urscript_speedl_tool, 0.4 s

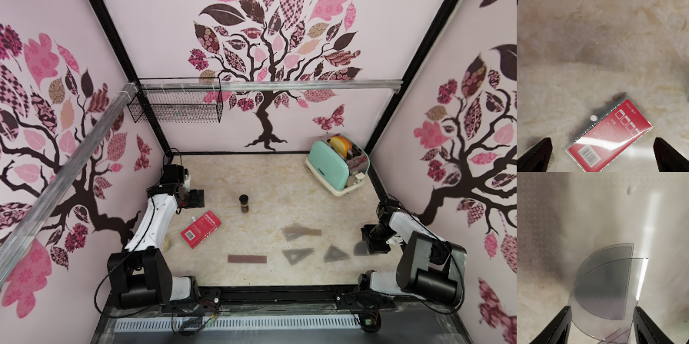R 439 842 315, -1 100 0, 0 0 -100, 55. L -282 716 451, -4 89 45, 100 0 10, 92. Camera 881, 0 76 64, 100 1 0

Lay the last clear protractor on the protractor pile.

speedl(in_tool([0.000, 0.001, 0.019, 0.00, 0.00, 0.00]), a=5) # right
rq_move(114) # right
speedl(in_tool([0.000, 0.000, 0.000, 0.00, 0.00, 0.00]), a=5) # left
rq_move(0) # left
